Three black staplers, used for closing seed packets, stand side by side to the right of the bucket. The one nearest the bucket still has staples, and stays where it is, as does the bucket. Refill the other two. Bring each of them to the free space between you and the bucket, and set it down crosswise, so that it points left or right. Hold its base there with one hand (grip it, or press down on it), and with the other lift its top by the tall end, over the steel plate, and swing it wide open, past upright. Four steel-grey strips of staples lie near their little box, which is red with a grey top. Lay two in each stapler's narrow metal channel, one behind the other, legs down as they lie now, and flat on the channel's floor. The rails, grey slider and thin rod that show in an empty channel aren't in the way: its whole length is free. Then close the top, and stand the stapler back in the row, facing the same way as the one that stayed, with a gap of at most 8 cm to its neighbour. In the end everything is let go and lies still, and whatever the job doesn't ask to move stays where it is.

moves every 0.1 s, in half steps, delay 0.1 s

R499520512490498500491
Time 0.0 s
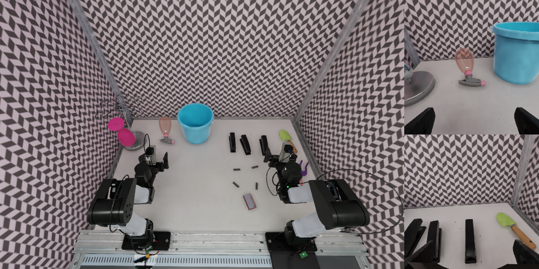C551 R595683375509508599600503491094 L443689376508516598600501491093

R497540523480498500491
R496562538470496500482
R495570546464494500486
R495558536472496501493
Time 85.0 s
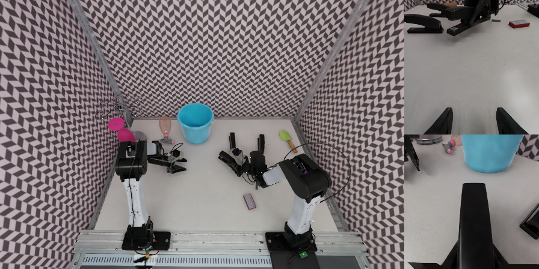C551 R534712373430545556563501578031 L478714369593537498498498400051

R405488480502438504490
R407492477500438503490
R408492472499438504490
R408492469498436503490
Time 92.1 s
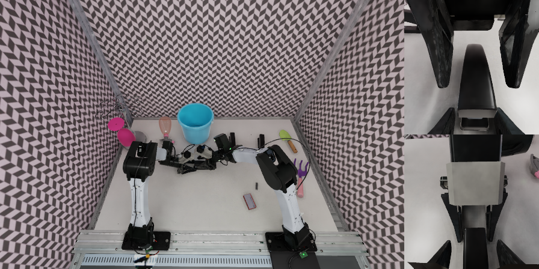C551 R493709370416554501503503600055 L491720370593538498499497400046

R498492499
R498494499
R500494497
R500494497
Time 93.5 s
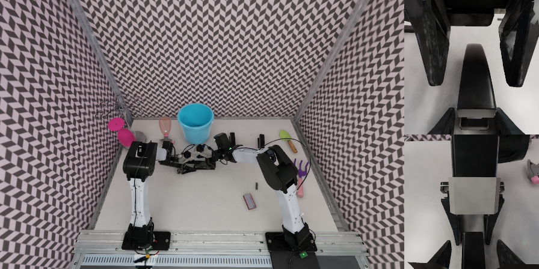C551 R492708371415553502502501600055 L491720370593538498499497400046

R501504498
hold
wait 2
R494504501 L503500500500500500493
R487508500 L503502500500500500493
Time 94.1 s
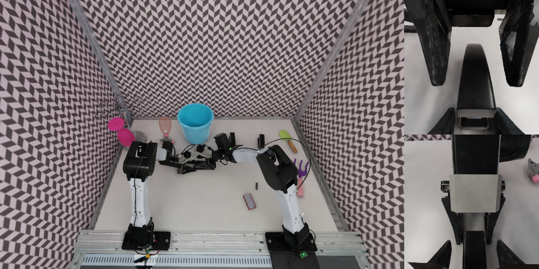C551 R492708371415553501502501600055 L491720370593538498499497400045

R484510501 L504502501
R483512502 L504502501
R482516507 L504502501500500500479
R481518511 L504502501500500500479
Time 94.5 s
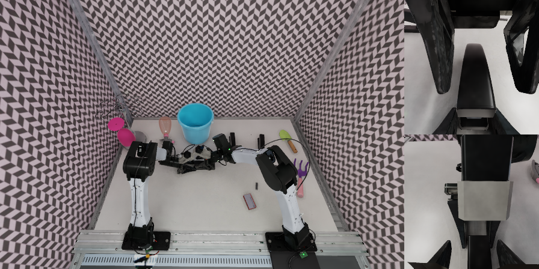C551 R491708369415553500501502600055 L491720370593538498499497400036

R480522513 L504502501500500500488
R485522513 L504502501500500500488
R490526513 L503502500502500501488
R495530514
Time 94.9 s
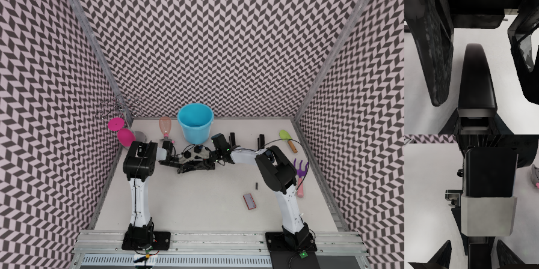C551 R489707369414552501501500600055 L491720370593538498499497400031

R495530514
R495528514
R496528512
R498524509
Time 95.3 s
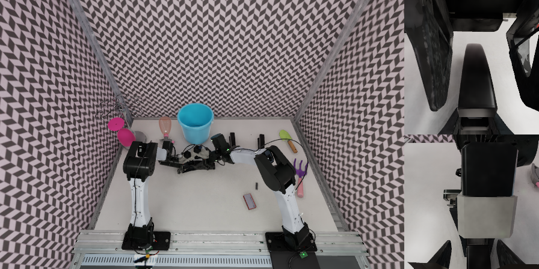C551 R488708370415552501501501600055 L491720370593537498500497400031

R499514504
R499502504
R498496503
R498496503
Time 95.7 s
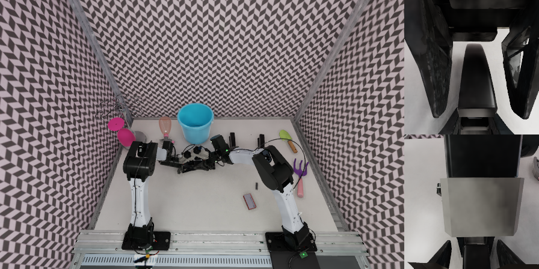C551 R488711370415553501502502600055 L491720370593537498500497400031

hold
hold
hold
R501504498
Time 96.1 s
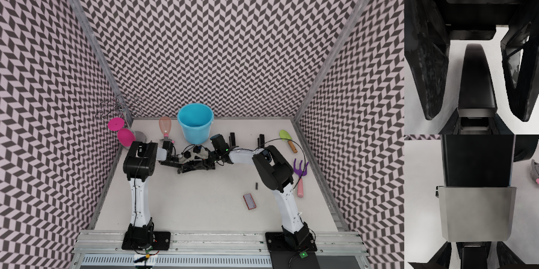C551 R488710371415553502502501600055 L491720370593537498500497400031

R501504498
R501504498
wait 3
R501500498499498502495
R501500498499498502495
R501500498499500502494
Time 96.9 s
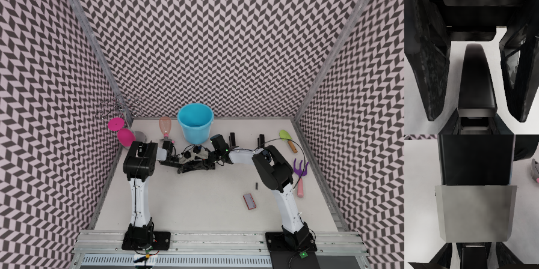C551 R488710371415553501502501600052 L492720370593537498499497400031

R501500498499498502494
R501498498500498500494
R501498498500498500494
R500498497500498500494
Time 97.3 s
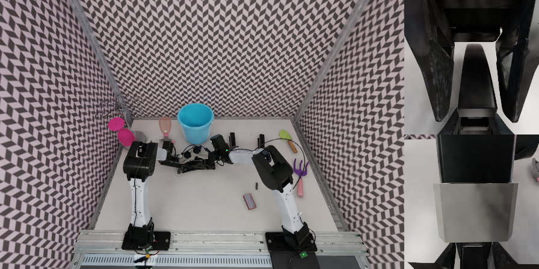C551 R488711371415553501502501600044 L492720370593538498499498400031

R500498497499500502494
R500498497499500502494
R500500497500500500494
R501500498500500500494
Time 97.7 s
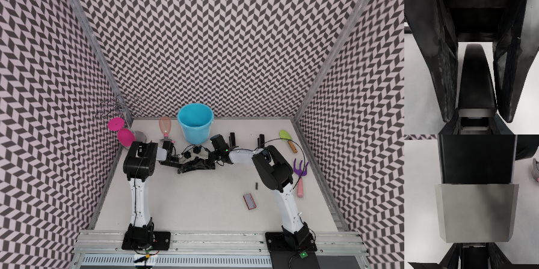C551 R488711371415553501502501600035 L492720370593538498499498400031

R501500498500500500494
R500500500500500500494
R501500498500500500494
R501500498500500500494
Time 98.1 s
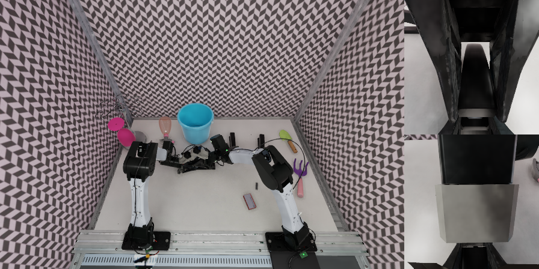C551 R488711371415553501502501600029 L492720370593538498499498400031

R501500498500500500495
R501500498500500500495
R506486499500500500507
R510474500
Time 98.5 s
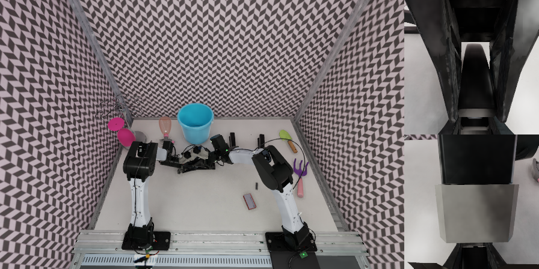C551 R488711371415553501502501600028 L492720370593538498499498400031

R518456499500500497500
R525438497
R541420496501500496500
R551408499501498496500 L496500505
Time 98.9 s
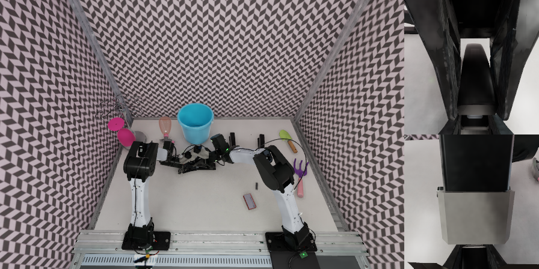C551 R489708370416554500502502600029 L492720370593538497498497400031

R570410501 L492500507
R584422502500500493500 L492500507
R597440501500502490500 L494500505
R607458502500504487500 L496500505
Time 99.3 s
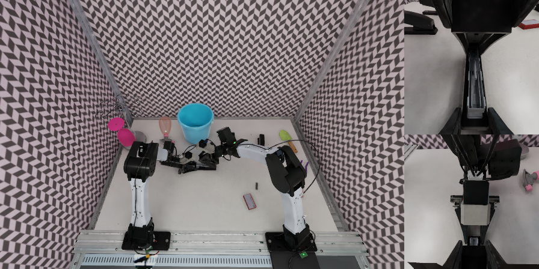C551 R497696370415553499500502600029 L493720369593538497498497400031

R587478501500504487500 L498500503
R593498501501506486500 L498500503
R599512503499506484500 L498500503
R590518501499506484500 L496500502
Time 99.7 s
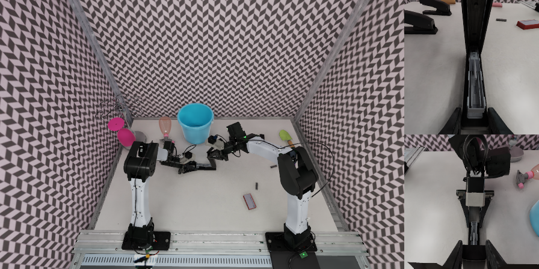C551 R508689370415552498499502600029 L493720369593538497498497400031

R596534500499506482500
R600550501499506479500
R587552501499508479500
R590570501498508476500
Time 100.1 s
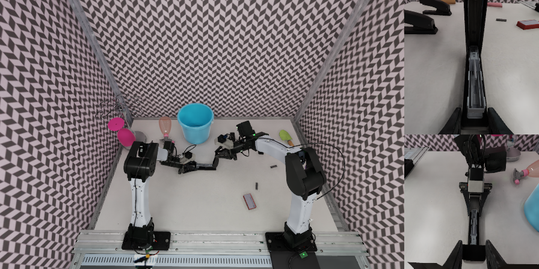C551 R518688369414550497497501600029 L493720369593538497498496400031

R590586501498508473500
R590602501498508470500
R586616500494510468500
R571622496494508468500
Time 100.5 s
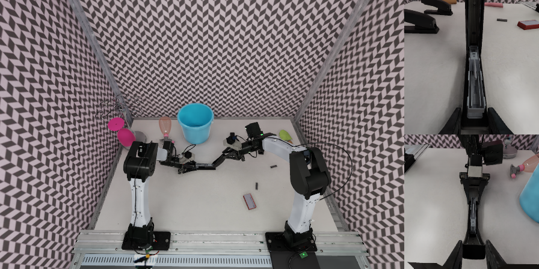C551 R528691370413549499498499600028 L492720370593538498499496400031

R556624495492506468500 L507500498
R539606495492504471500 L510500497
R520582490494502475500 L511500496
R504550488498498483522 L515500494
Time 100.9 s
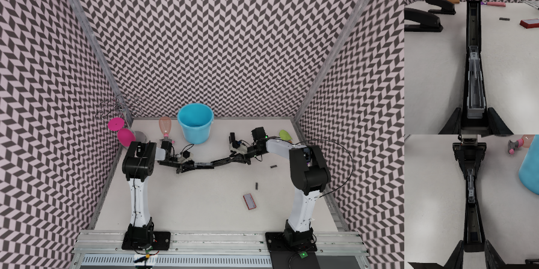C551 R537703371418557502504501600026 L490720371593538500501497400031

R491526488500496490523 L515500494
R490516490500496493513 L515500494
R497514490498498493500 L515500494
R519492492496500495500 L515500494
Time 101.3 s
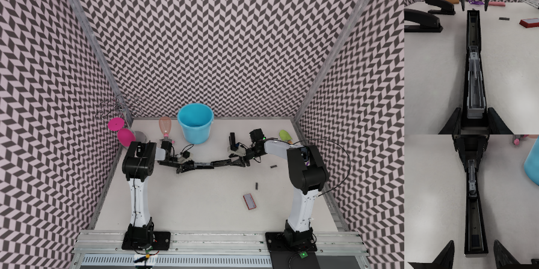C551 R536706371420560502502500600048 L490720371593538500501498400031

R533470493 L515500494
R540460490496510495500 L512500494
R542446492500522497500 L511500496
R528450494504520498500 L508500496
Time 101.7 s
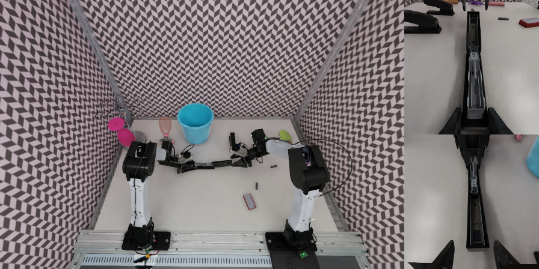C551 R540705369421561501504503600048 L491719370593538499500499400031

R516464495501514498500 L505502496
R508482503501508498500
R509494502497506498500
R509494502
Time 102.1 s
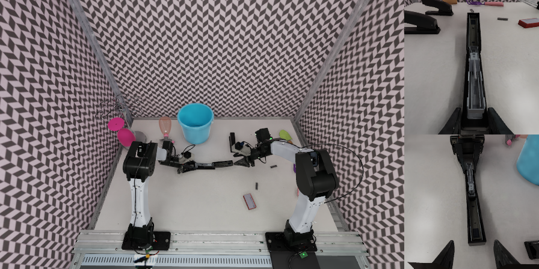C551 R541701369421561506509501600048 L491719370593538499499498400031

R508494499
R507492500
R506492499
R504492498
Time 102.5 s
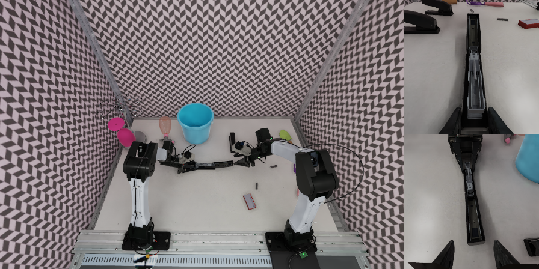C551 R542701369422562507510502599048 L492719370593538498499498400031

R501492498
R500494500
hold
hold
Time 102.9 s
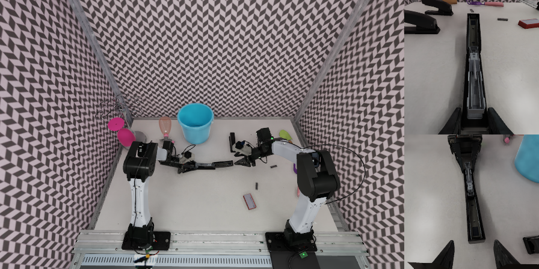C551 R543700369422562507511502599048 L492719370593538498499498400031

hold
R508490496502516501500
R516482492502534501500
R526474489503548500500
R527468501504554501500
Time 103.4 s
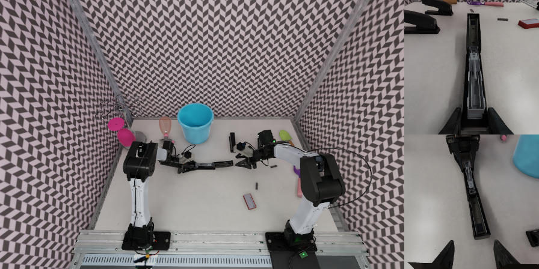C551 R544699365423563513519504598048 L492719370593538498499498400031

R529468512504558501500
R530474513504560501500
R533478513503560500500
R535480514504562501500
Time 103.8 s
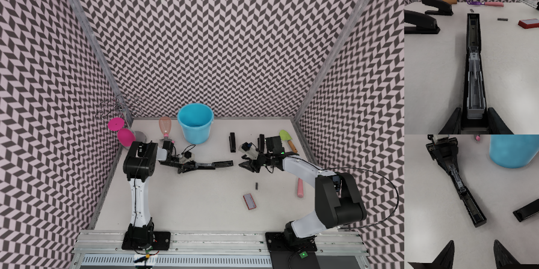C551 R550694362430563534545502589048 L492719370593538498499498400031

R532480514504562501495
R533484513504562501495
R538486516504562501500
R542488517504562501500
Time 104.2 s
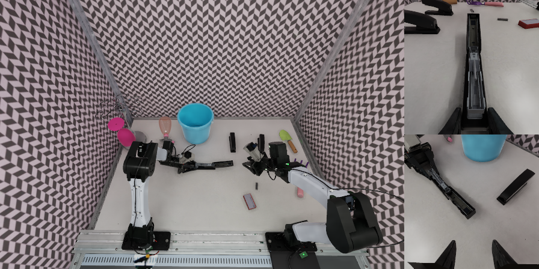C551 R555691361443564552569502573044 L492719370593538498499498400031

R544490518504562501500
R545492517504564501500
R548494519507564500500
R551496519507564500500
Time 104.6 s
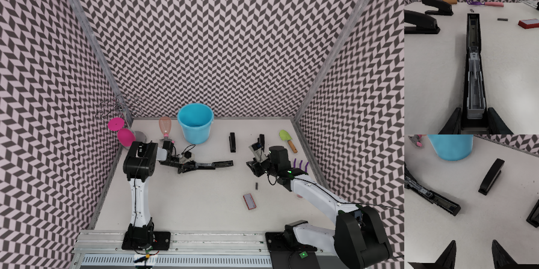C551 R560690360461565565586502550044 L492719370593538498499498400031

R553498520507564500500
R551498522508566499500
R550500521508566499495
R550504521510566500495
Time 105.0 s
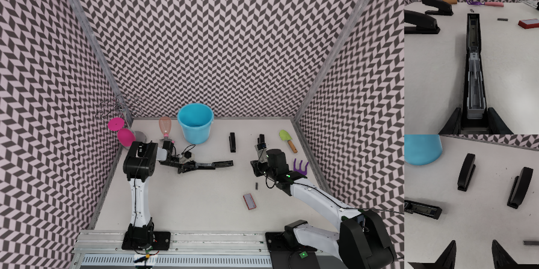C551 R567691361481566573597501524043 L492719370593538498499498400031

R553510520508566499500
R553516520507566498500
R550518523507566498500
R549514525510566497500
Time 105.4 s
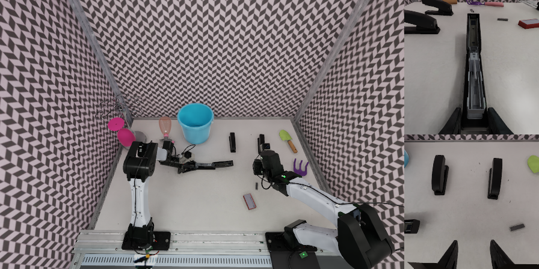C551 R573694362504566575600499495039 L492719370593538498499498400031

R546510528511566499500
R542506530514566498500
R541506529514566498500
R541510526512566497500
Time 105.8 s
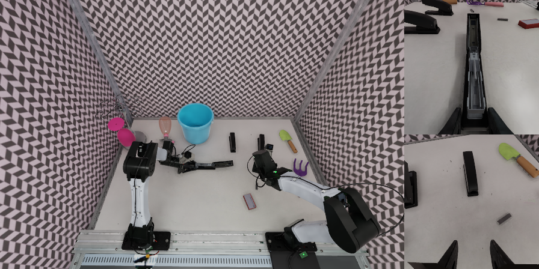C551 R579699364526566570594498466039 L492719370593538498499498400031

R541514522511566496495
R541516516509564495495
R540518510509564495500
R542522504508564493500
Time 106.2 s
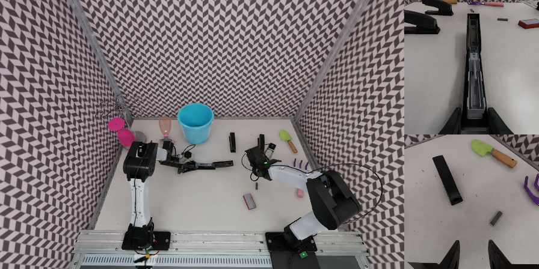C551 R583702367546566560580499440035 L492719370593538498499498400031

R544524501506564492500
R545526497504564491500
R539516492504548488500
R539516489504544488500
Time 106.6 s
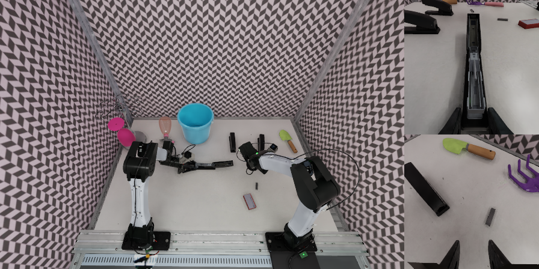C551 R586707369560566545560501420035 L492719370593538498499498400031

R538514486503540487500
R536516492501538486500
R530512493500528487500
R527510491500524487500
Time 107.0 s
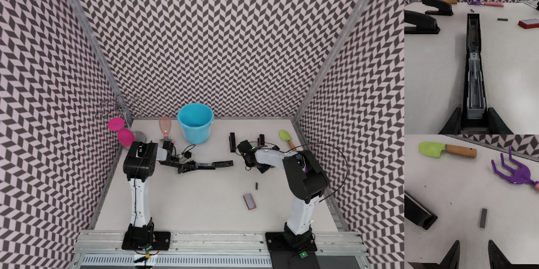C551 R589709368567566533543502410035 L492719370593538498499498400031

R527510491498522486500
R525514494498524486500
R528516494497526485500
R524514491497522485500
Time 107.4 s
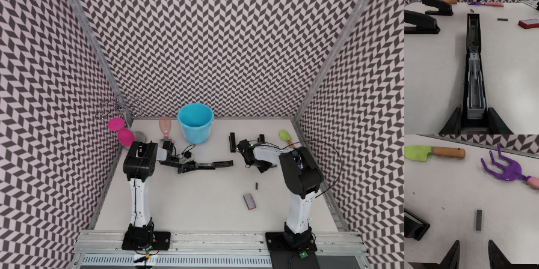C551 R591711368571566525532502405035 L492719370593538498499498400031

R522508491495514486500
R517504491495506486500
R515502494495502486500
R512502497495500486500
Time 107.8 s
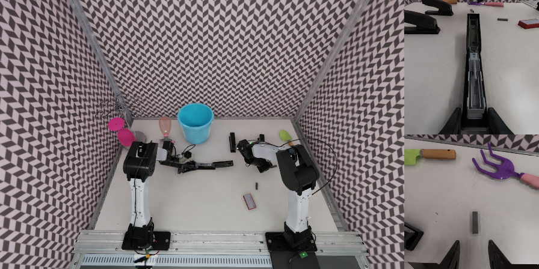C551 R593712367573566520525502403035 L492719370593538498499498400031

R512502497495500486500
R511502499496500489500
R508500499497500490500
R504498501
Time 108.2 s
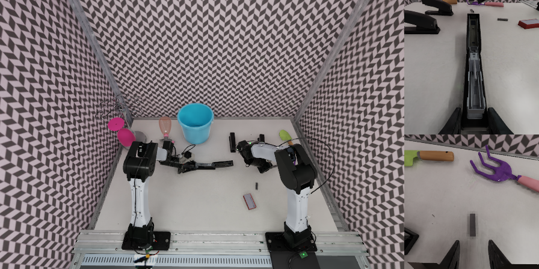C551 R594712367575563518524500403035 L492719370593538498499498400031

hold
hold
hold
hold
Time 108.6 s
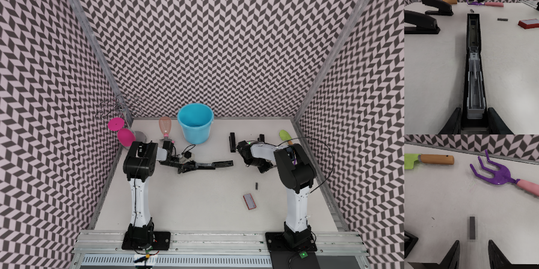C551 R594712367577561518524499403035 L492719370593538498499498400031

hold
R510514503
R520524507
R524528508
R524532505
R516532502
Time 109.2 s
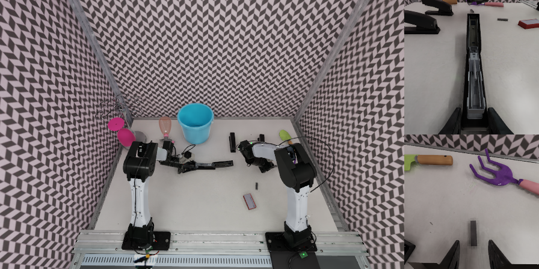C551 R597714368577561517522500403035 L492719370593538498499498400031

R512528504
R510526503
R508518503
R507518500
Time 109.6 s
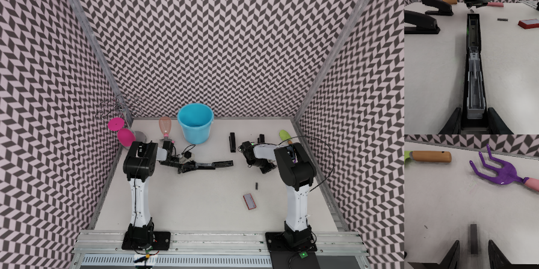C551 R599717369577561518523500403035 L492719370593538498499498400031

R506522499
R505526496
R504522495
R502516497
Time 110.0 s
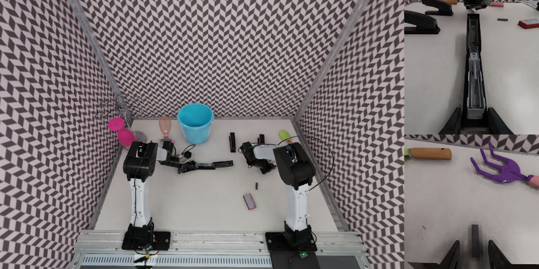C551 R599719369577561518523500403035 L492719370593538498499498400031

R502510497
R502508497
R502508497
R504508495
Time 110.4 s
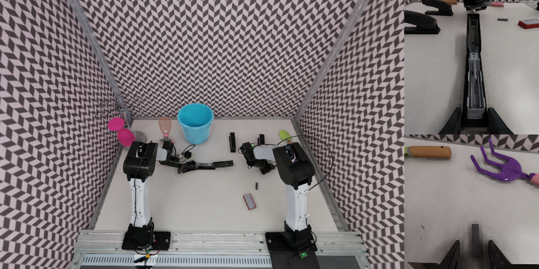C551 R599720369577561518523500403035 L492719370593538498499498400031

R502506497
R502504497
hold
hold
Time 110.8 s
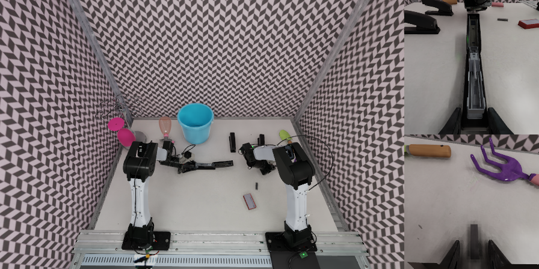C551 R600721369577561519524499403035 L492719370593538498499498400031

hold
hold
R498504499499500504486
R498506499499500504486
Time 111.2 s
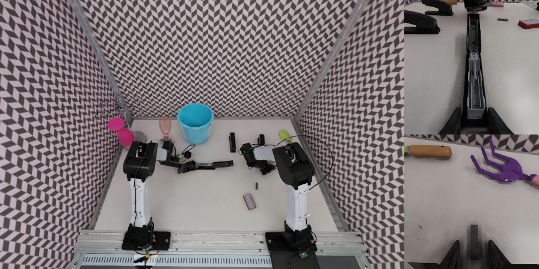C551 R600721369577560519524499403032 L492719370593538498499498400031

R500506497498500503479
R498506496498500503486
R496506495498502503494
R496506495
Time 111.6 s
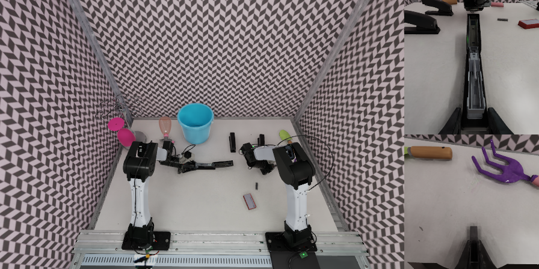C551 R600721369577560519524500403009 L492719370593538498499498400031

R496506495
R496506495
R496480495
R494454495
R481440498499490504500
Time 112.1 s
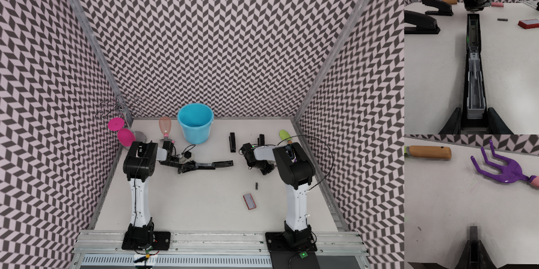C551 R600721368578560518524498403009 L492719370593538498499498400031

R470424507504478505500
R456420514508464503500
R442430516506452499500
R434442520506444499500
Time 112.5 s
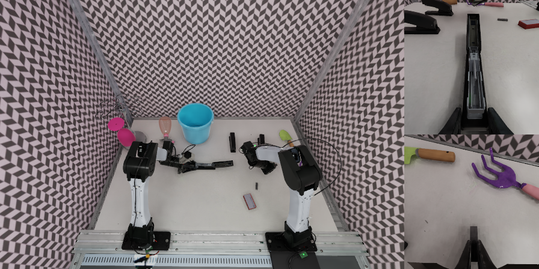C551 R597713367574563523533496406009 L492719370593538498499498400031

R433446524506442499500
R432442529509442502500
R430438532510442503500
R427438532510442503500
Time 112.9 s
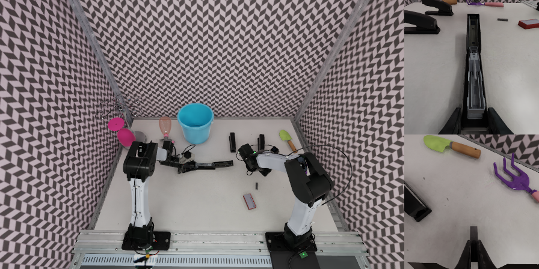C551 R589709366565564540558493419009 L492719370593538498499498400031

R426440531510440503500
R423442532510440503500
R420442529510440503500
R417442529512440504500
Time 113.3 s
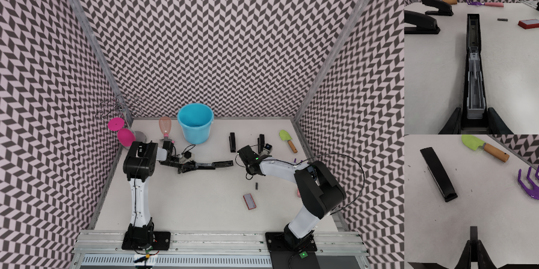C551 R580705366551566555578491438009 L492719370593538498499498400031

R418442528512440504500
R417444527514440505500
R415444525512440507500
R411444525514440508500
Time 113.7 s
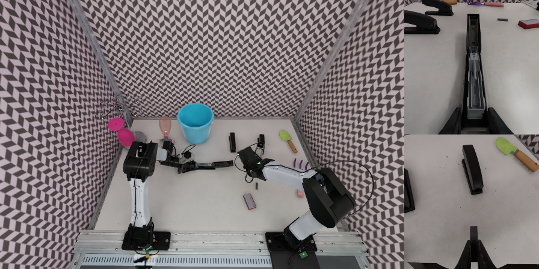C551 R571702367533568565592490463009 L492719370593538498499498400031

R409444523514440508500
R406444524515438509500
R405446523515438509500
R406446521515438509500
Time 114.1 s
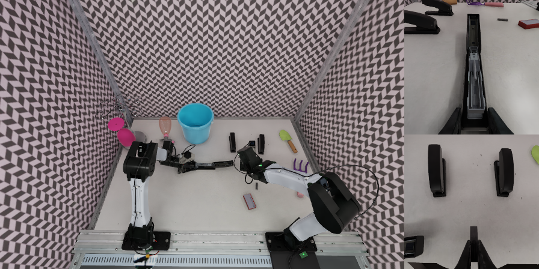C551 R561700368514571569599491490009 L492719370593537498499498400031

R403444521514438511500
R401440520516438512500
R399434520517438513500
R396430524519438515500
